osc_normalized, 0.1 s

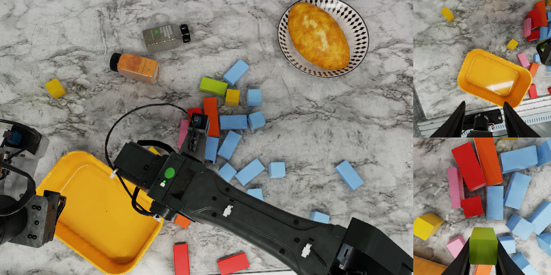R 269 16 54, 33 -13 -94, -27 -96 4, 29. L 208 242 219, 32 -7 -95, -25 -97 -1, 54. Camera 152 -3 749, 25 -1 -97, -6 -100 0

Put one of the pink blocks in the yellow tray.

[0.040, -0.041, 0.054, 0.033, -0.024, 0.019, 1.00, 0.021, -0.057, -0.037, -0.015, 0.039, 0.040, 0.05]
